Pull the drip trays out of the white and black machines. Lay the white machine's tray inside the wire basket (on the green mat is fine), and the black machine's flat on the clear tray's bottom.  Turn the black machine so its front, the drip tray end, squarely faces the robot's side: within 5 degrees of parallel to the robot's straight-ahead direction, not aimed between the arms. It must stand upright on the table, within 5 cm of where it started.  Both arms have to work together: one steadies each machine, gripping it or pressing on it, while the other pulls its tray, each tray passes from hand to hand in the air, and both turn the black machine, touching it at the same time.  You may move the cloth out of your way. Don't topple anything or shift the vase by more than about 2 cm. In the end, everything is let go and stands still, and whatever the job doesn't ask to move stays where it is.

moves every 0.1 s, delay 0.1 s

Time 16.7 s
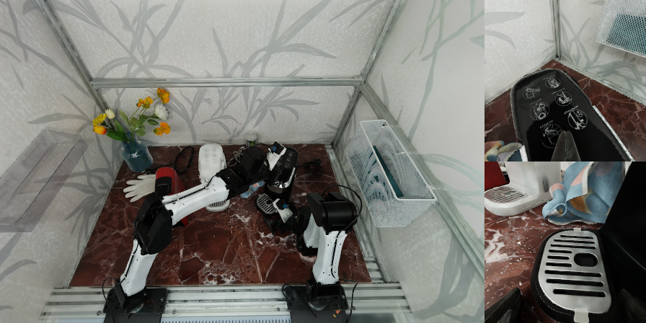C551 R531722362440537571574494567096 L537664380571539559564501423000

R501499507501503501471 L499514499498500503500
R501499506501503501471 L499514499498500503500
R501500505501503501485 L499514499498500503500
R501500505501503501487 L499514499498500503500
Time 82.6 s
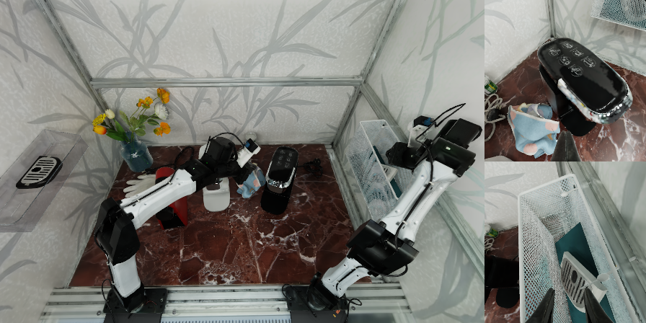C551 R620631365509566575597513477027 L512660374572553545553500415000

R464473505517486492487
R460482503513486493493
R455487504511485492492
R454490505510484492492
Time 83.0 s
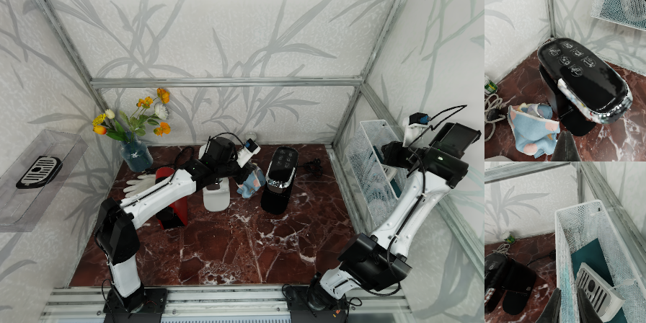C551 R610625365502554584599512490012 L512660374572553545553500415000

R456495505509485492500
R460504507508485493496
R463511508508484494500
R468514509507485494500
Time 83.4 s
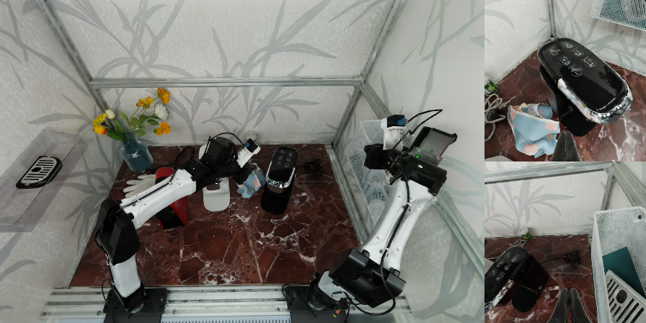C551 R596627366491549587599509506000 L512660374572553545553500415000

R472519512507485494500 L504512502
R475522514507486494500 L508523504
R475525514507485494500 L512533506
R483514511506489494500 L511528507
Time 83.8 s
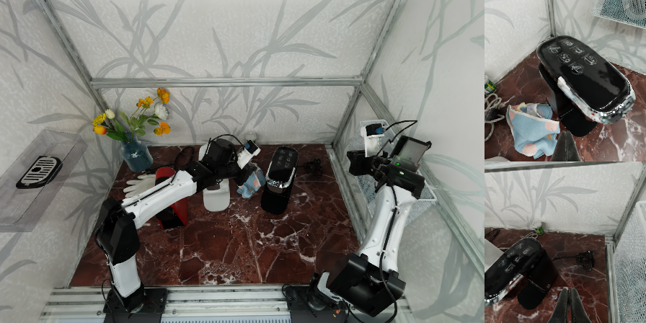C551 R586637369478547585598509520000 L512662374572552545553500415000

R483514511507489494500 L512528506
R481516512507488494500 L512525506
R476528513506486495500 L513526506
R481520510505488496500 L511522505
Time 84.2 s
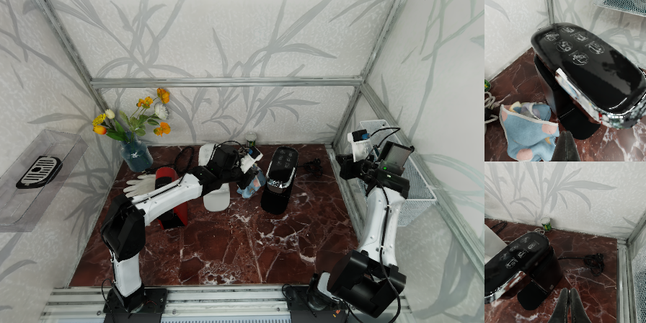C551 R580645372470546583595508530000 L515670376572553545553500415000

R483520511506488496500 L510524504
R482523514506487496500 L510523504
R477533515505485496500 L511526504
R482527512504488497500 L509523503
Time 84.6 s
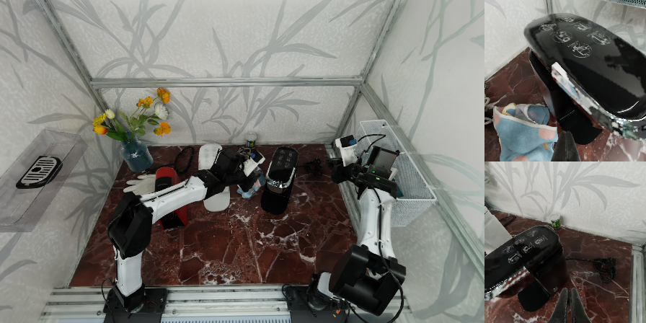C551 R574653375461545580591506541000 L517676377572552546553501415000

R484526513505490496500 L509521503
R484525514506490496500 L510517503
R480533517505489497500 L512516504
R485527513504492497500 L510515503
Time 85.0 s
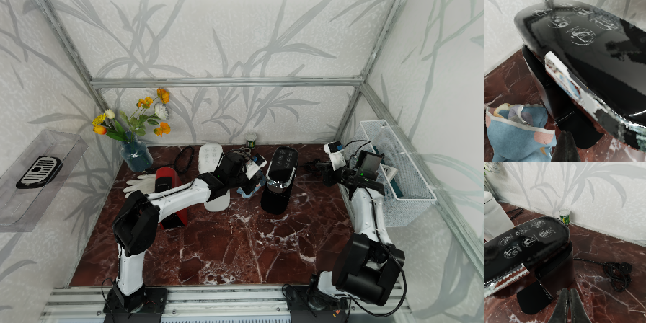C551 R569663379453544576586505550000 L519681377572552546553501415000

R488527515504494497500 L508510503
R490524517505496497500 L505504503
R491527519505497497500 L505501503
R492529516503498498500 L504501503
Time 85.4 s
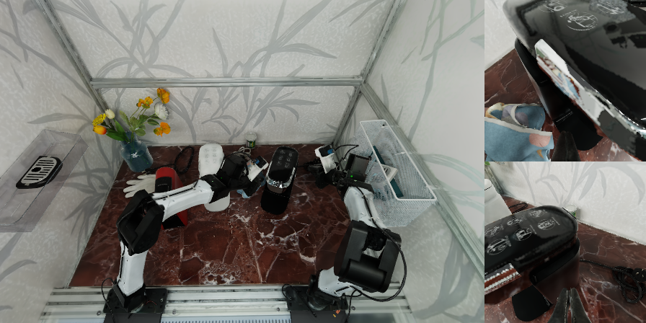C551 R565671382449544574583504555000 L520684377572553545553501415000

R496518512503499498500 L504501503
R497511512504500497500 L504501502
R497510512503501497500 L503500502
R496513511502501498500 L502499501
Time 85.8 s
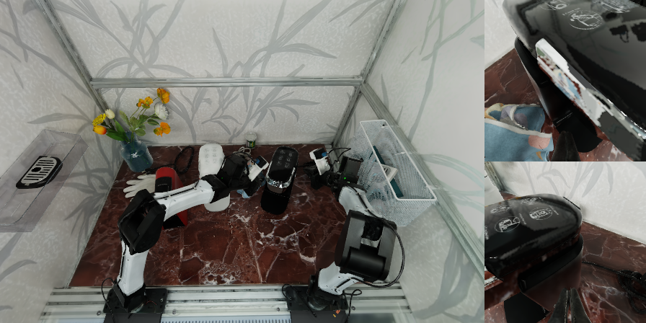C551 R563678386447543573582503558000 L521684378572553545553500415000

R497516509 L501498501
R498515508
R498512507
R498512507
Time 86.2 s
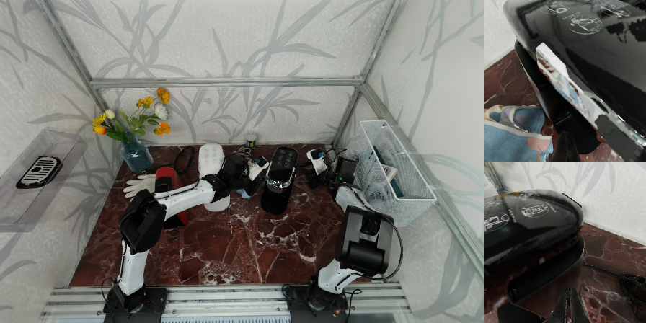C551 R561681388447542573581502558000 L521684378572553546553500416000

R498512507
R499512506
R499510504
R500508502
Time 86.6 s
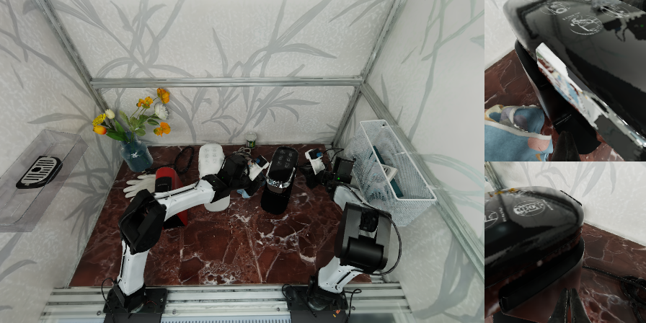C551 R560683390447542574581502558000 L521684378572553546553500416000

R500507501
R500507501
R500508501
R500507500
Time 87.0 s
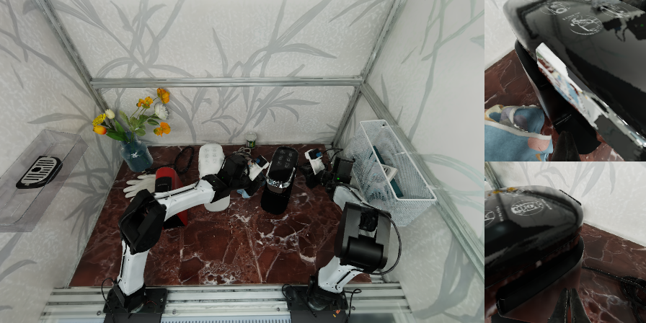C551 R560683391447542574582501558000 L521684378572553546553500416000

R501505500
R501502500
hold
hold
